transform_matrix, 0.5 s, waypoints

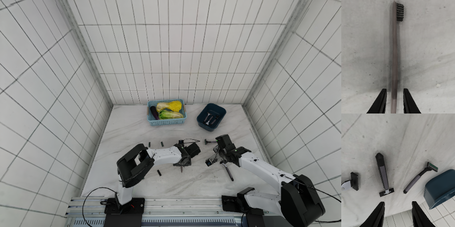R 272 -234 74, 51 -5 -86, 73 56 40, 39. L 232 -2 29, 30 -5 -95, 0 -100 6, 22. Camera -118 61 892, 65 0 -76, 0 -100 -1
right matrix: -0.456 0.727 0.513 0.272 0.828 0.558 -0.054 -0.234 -0.325 0.400 -0.857 0.074; gripper: 0.039
left matrix: 0.954 0.002 0.300 0.232 0.019 -0.998 -0.053 -0.002 0.299 0.056 -0.953 0.029; gripper: 0.022

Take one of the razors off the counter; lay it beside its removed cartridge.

right matrix: -0.523 0.772 0.362 0.268 0.792 0.597 -0.128 -0.235 -0.314 0.220 -0.924 0.040; gripper: 0.030
left matrix: 0.941 -0.014 0.338 0.219 0.032 -0.991 -0.130 0.027 0.336 0.133 -0.932 0.089; gripper: 0.062
